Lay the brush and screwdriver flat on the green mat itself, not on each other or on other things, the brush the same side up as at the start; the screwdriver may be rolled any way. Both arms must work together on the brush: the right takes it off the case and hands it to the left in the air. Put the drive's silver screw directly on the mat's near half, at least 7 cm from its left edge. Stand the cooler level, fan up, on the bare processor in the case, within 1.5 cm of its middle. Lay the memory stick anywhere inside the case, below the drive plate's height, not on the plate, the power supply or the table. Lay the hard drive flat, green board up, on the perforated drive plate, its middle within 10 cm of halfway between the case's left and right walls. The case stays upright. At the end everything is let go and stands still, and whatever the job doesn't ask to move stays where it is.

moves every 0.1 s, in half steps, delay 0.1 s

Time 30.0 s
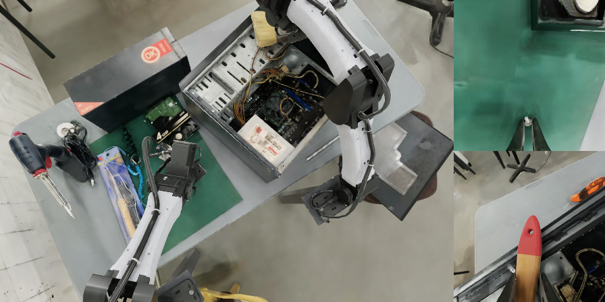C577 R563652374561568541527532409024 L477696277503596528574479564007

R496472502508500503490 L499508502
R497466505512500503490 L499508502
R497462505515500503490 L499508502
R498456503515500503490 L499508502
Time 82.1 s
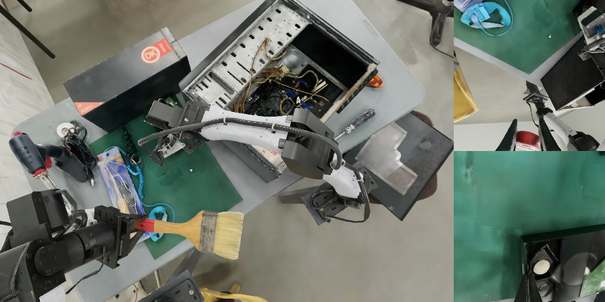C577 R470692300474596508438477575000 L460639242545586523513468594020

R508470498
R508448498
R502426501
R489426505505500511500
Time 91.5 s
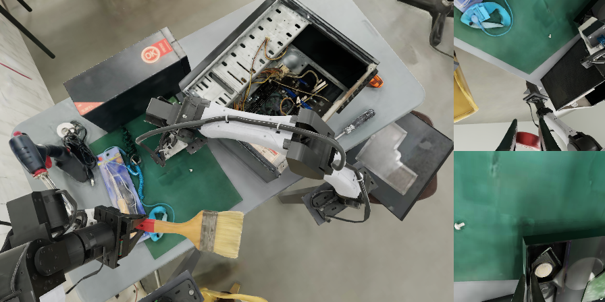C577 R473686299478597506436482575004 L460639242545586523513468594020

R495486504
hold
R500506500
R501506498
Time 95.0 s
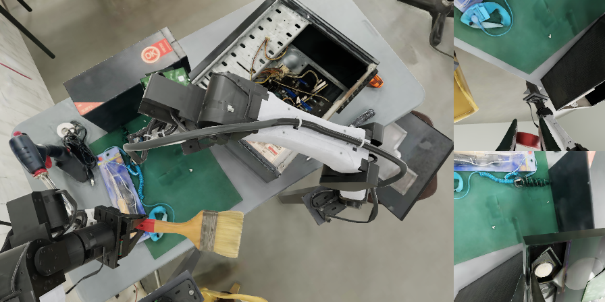C577 R479635293461591516472472592004 L460640242545586523513468594020

R548468551497536505496 L500536543493518510490
R550472552498534503496 L497536551496524514490
R548482551497532501496 L495534559498528518490
R550490555497534498496 L496542572498534518490
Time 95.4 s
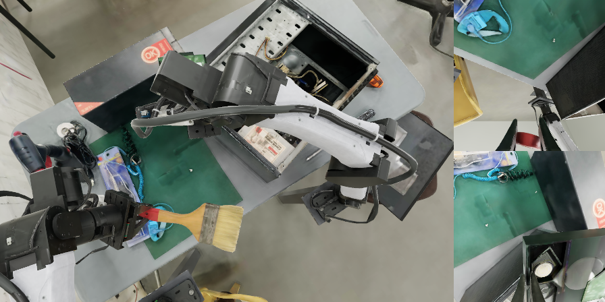C577 R485632299462590520489474596004 L460647250544589513524475594020

R551498560496538495496 L496552572495534518490
R551498560496538495496 L496552572495536518490
R550498559498538496496 L494550570498536518490
R546500561497538498496 L492552569496538517490
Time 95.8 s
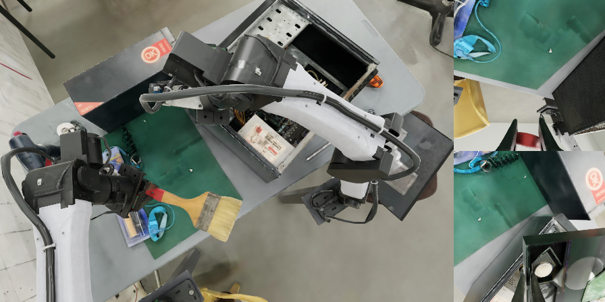C577 R491632307468592522506478597004 L460656262539592501540482590020

R547508560498538496496 L494554568495538516490
R547512560497538493496 L493556565493540514490
R546520557497536491496 L495560559494540513490
R546528554495536489496 L494564556495540511490
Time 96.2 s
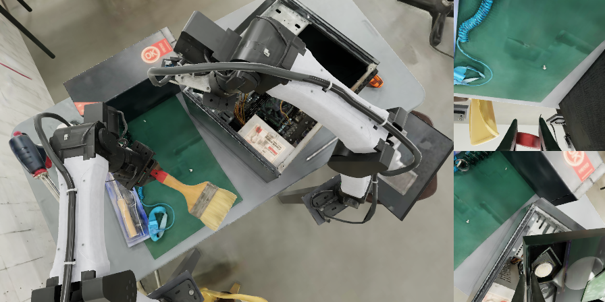C577 R497633315473593525523481596004 L459666274533594491556488582020

R539534557495536489496 L494566553496540509490
R531534544496528488496 L496548536499532509490
R532548545494530484496 L497554529499532509490
R533562551492534483496 L497558529499534509490
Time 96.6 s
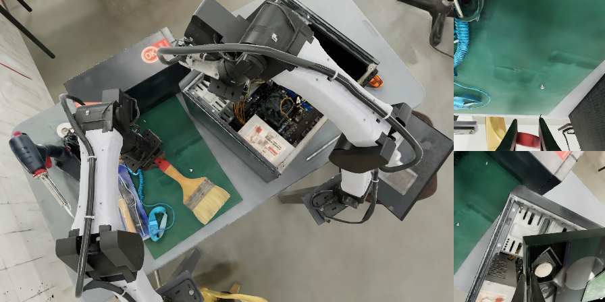C577 R502634320477594527536482592004 L458675281529594484567492573020

R532566553491534482496 L500562526497534508490
R534576554490536479496 L499568512491528506490
R531582547488536478496 L499560504491522506490
R530582542488534478496 L501552503491518506490
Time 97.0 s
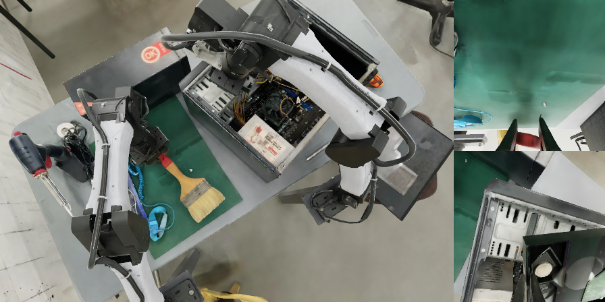C577 R504639326484595527550485585004 L458686284526594478575495565020

R527568532490526479496 L501536503494514506490
R525564524493518478496 L501532503495512504490
R521560519493514478496 L502528501496510502490
R519558518493510481496 L502528501496508502490
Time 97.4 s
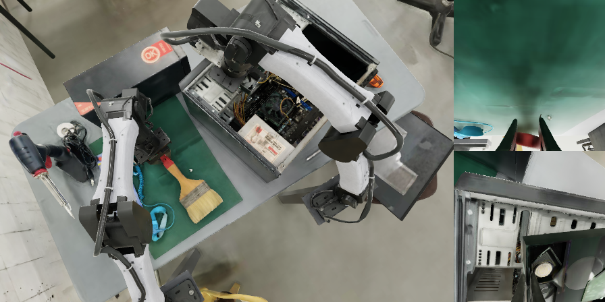C577 R506644328489596525557486581004 L458691285525593474578497563020

R519562518492510480496 L502528501495508504490
R521562516493508478496 L502528501497508505490
R519564518493508478496 L502532501497508505490
R521566516491508477496 L502534501497508505490
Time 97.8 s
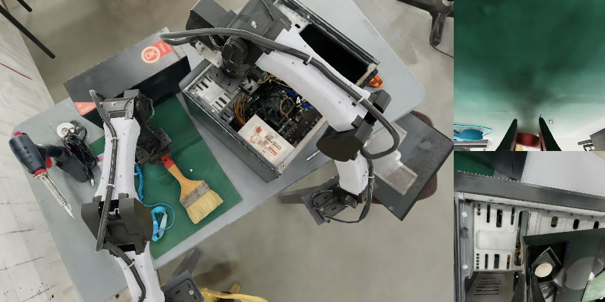C577 R506646329491597524558486580004 L458692284525593473578498563020

R521564516491508477496 L503538499495508504490
R523558515493508478496 L503534499495508504490
R523550515493506481496 L503528499495508504490
R524540514497506483496 L502522501498508503490
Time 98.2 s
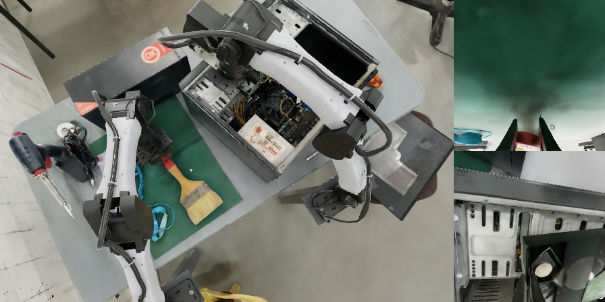C577 R505649329494597522559486579004 L458695284525592471578499563020

R523540513497506483496 L502518504499508504490
R523540513497506483496 L502516504501508506490
R523538513497504483496 L502516504501508506490
R518534512496504485496 L502514501499506504490
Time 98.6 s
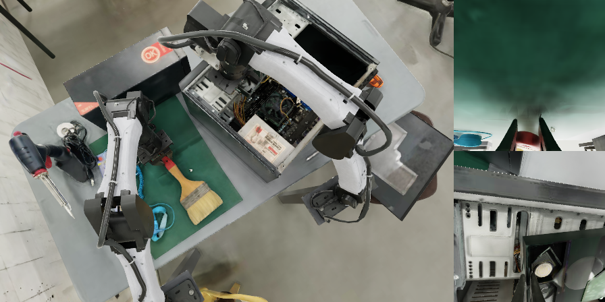C577 R507650330496598522560485579004 L459695284525592471578499562020

R513530509496502488496 L500512500
R508518503497500493496 L498510499
R501508498 L496504499
R501506496 L496504499
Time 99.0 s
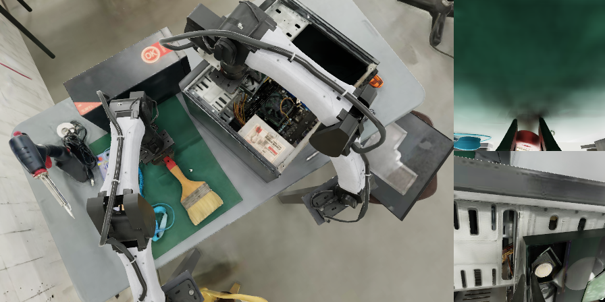C577 R508653331501598522560482578004 L459696284524592470579499561020

R501506496 L497504501
R501506496 L497504501
R501506496 L497504501
R501506496497500501520 L496504499500502500527
R501506496497500501520 L497504501500502500527
R499504497497500501514 L499506502500500500520
R498502496 L510506507
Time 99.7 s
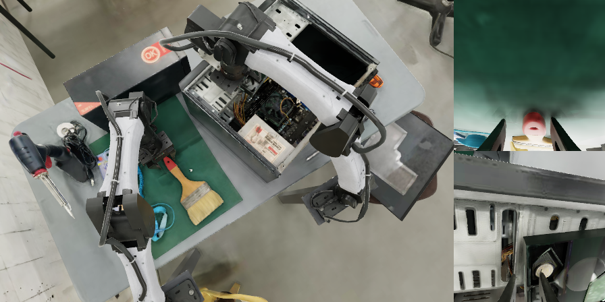C577 R509654331502598521560482578023 L457696283520593468580503560045

R498502496 L512506508
R498502496 L512506508
R496476499504500508500 L509482511508498496500
R492450502509500516500 L511456517512498496500
R506420499512512525531 L507430512517498499500
R519388493515524532531 L501406506522498503500
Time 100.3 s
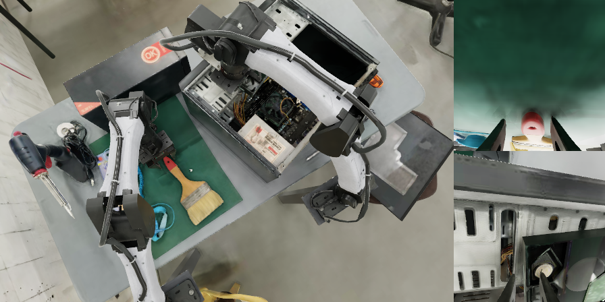C577 R509653332501597522561482577040 L458695284520593470581501559045

R541384482512532532514 L488386489522498507500
R558402471507536526500 L478372476522498510500
R569426464498536521500 L470376466520498513500
R545456472496526514500 L475412469514498512500
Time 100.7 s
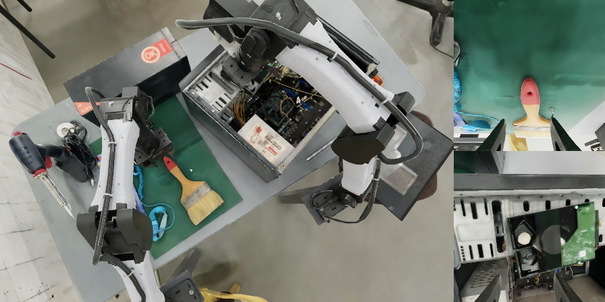C577 R518638330493596529575486565054 L457681283517596479581498558045

R545468472494526513500 L469422463516498513500
R552476465493526510500 L463422451516498513500
R568470459494530513500 L455406444519498515500
R550464468498524513500 L458414458520498513500
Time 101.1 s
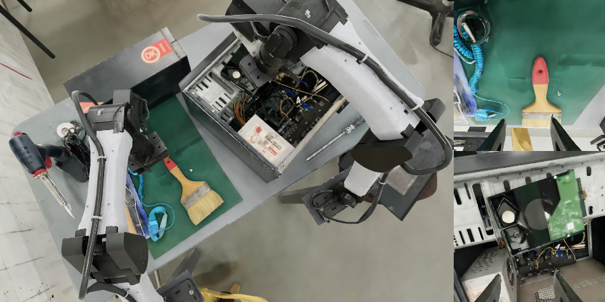C577 R527636326496597526583489555054 L455673277512598484582499557045

R553466468497526515500 L455416456520498513500
R558478464496528514500 L453424447520498513500
R570482460494532513500 L449418440521498516500
R547478469497524512500 L458426451518498512500
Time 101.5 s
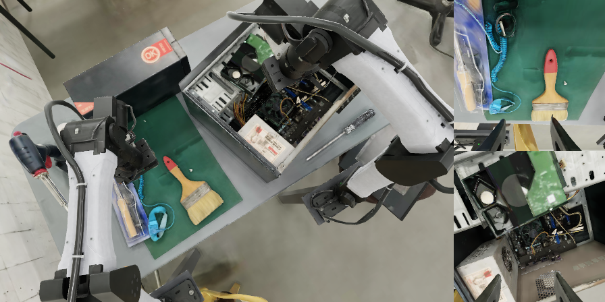C577 R538633322496597525590493542054 L450663272507600494582498557045

R549480470498524513500 L457426450519500515500
R558490467497526512500 L454432443517500514500
R570492463497530512500 L446426433519498515500
R545484472498522513500 L456434447517498514500
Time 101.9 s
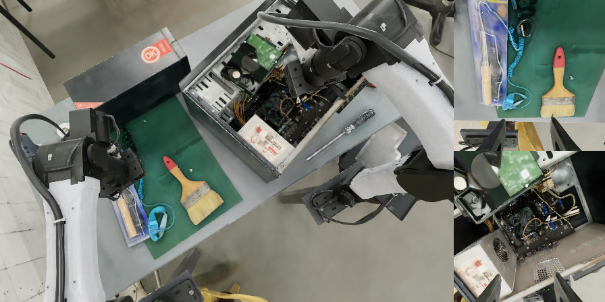C577 R549633317497597524596496529054 L444654266501600502583498556045

R544488474498522513500 L457434445519498515500
R553498470497526512500 L455438441517500514500
R566502465497530512500 L447432431519500515500
R545492472499522512500 L458442444517500514500
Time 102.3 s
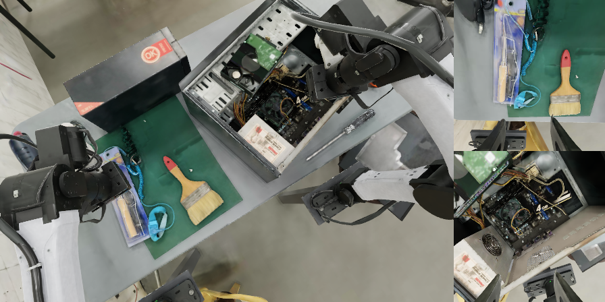C577 R560633313497597523599500515054 L438645260495599512583497555045

R543496475499522512500 L459444442516500515500
R551506474496524509500 L455446437516500515500
R566510469495528511500 L447440429518500517500
R543500475498520511500 L460448440514500514500
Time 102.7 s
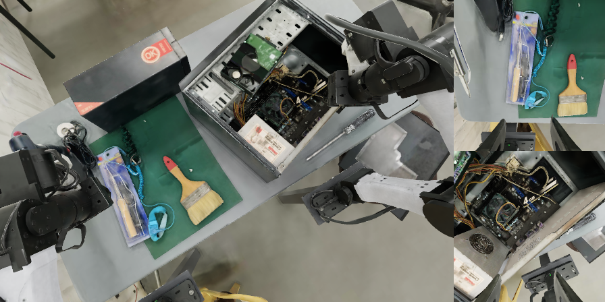C577 R571635310498597522600503499054 L431637253489597521584498555045

R542504477499518509500 L462450441514502514500
R548514474496520509500 L457454438514502514500
R561520473496524509500 L449448428519500515500
R539508480499512509500 L468456440516502513500
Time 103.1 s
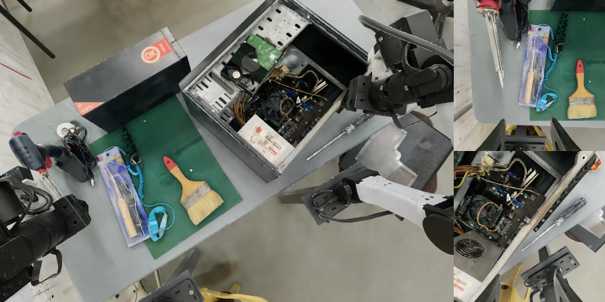C577 R582638306499598520598505482054 L423630246481594528583500555045

R536512485499510509500 L471458442515506510500
R542522487499514509500 L467462442515506510500
R555530486499518509500 L457456435517506511500
R534516489502510508500 L478462450516506508500
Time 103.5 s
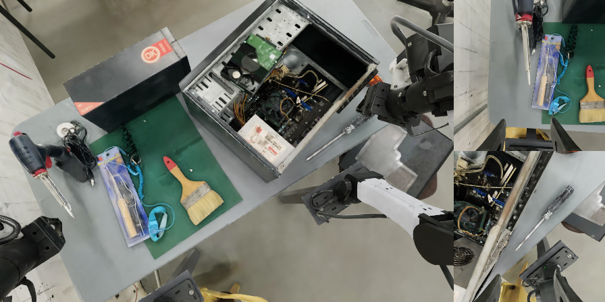C577 R591642303499598518594507468054 L414625237476591533583501556045

R532522495502508508500 L498472470513508506500
R538532501502512508500 L512480486509508504500
R549542499499518509500 L512484486508504503500
R544550503499518509500 L512484486507500500500
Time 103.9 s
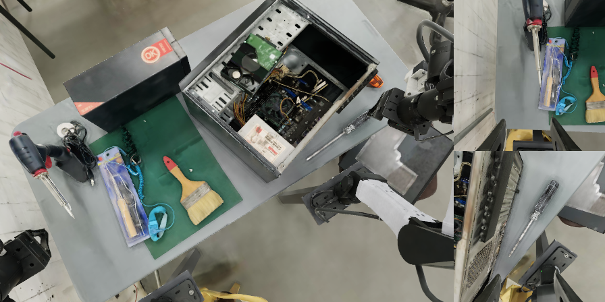C577 R600649302499599517589509455054 L413624235475590536585502553045

R538556508501520510500 L510484485507498500500
R533558512499520512500 L509488487506498502500
R523562520498522511500 L508494491
R516568527497522512500 L504500493
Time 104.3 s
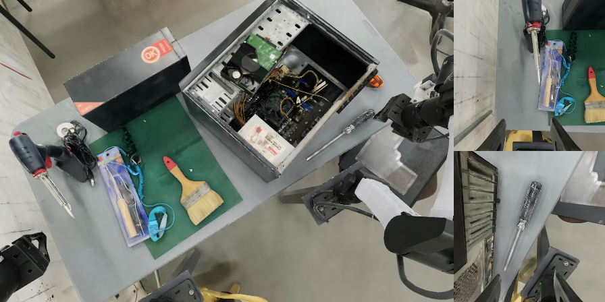C577 R608660303498599516581511442054 L414621234474588540585501553045

R512570529497526512500 L501506498
R503570531496532514500 L498508499
R494568534497532512500 L500508500
R488562533497532512500 L500506500
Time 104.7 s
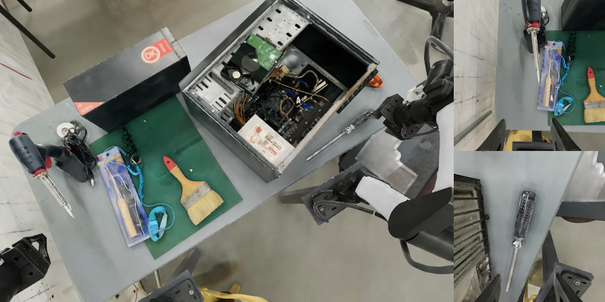C577 R611673308497599515571512431054 L414621233474588540585501553045

R486546524498526511500
R484536521499518509500
R482530519500514507500
R482528517500510507500
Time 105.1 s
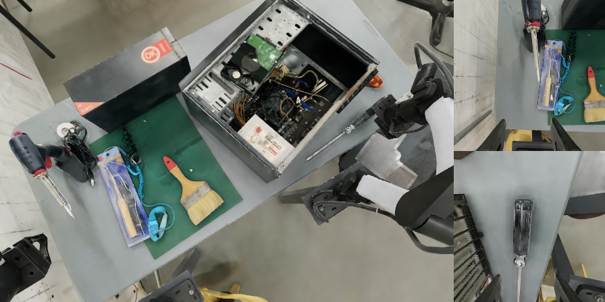C577 R611681311496599514562513423054 L414621233474588540585501553045

R483524515498506506500
R486520514498504506500
R486516514501504506500
R484516513
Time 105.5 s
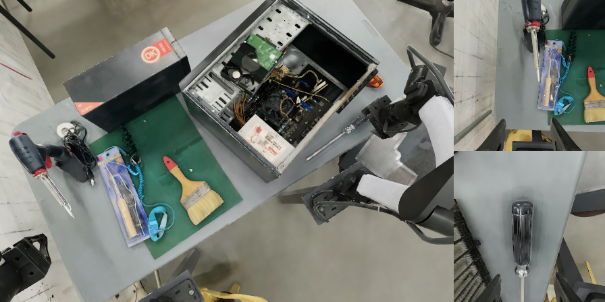C577 R611685312496599513558513420054 L414621233474588540585501553045

R484514513501502506500
R484514513
R485510512
R485504512
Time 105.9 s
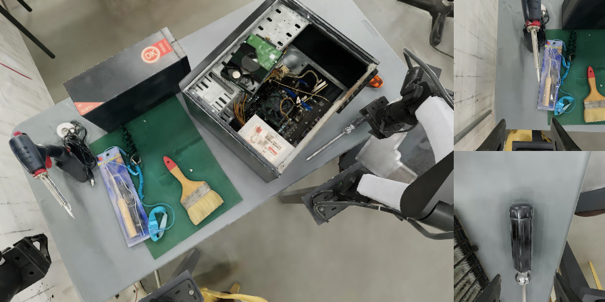C577 R611687312496599513557513419054 L414621233474588539585501553045

R485500512
R487500513
R487498513
R487498513
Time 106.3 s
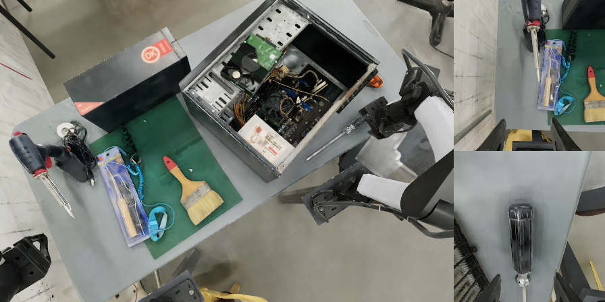C577 R610688312495599513557513419054 L414621233474588539585501553045

R491498511
R494496508
R497496508
R500496507
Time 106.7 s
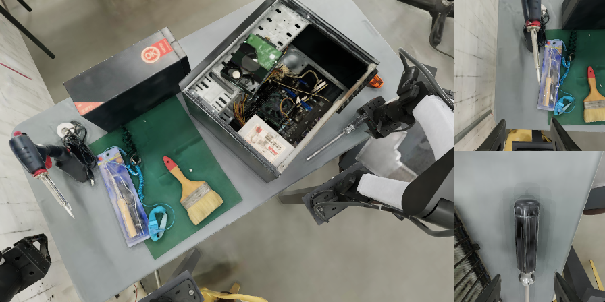C577 R609688313493599513557514419054 L414621233474588539585501553045

R501496506
R502494504
R504494505
R504494505
R504494505
R502496504
hold
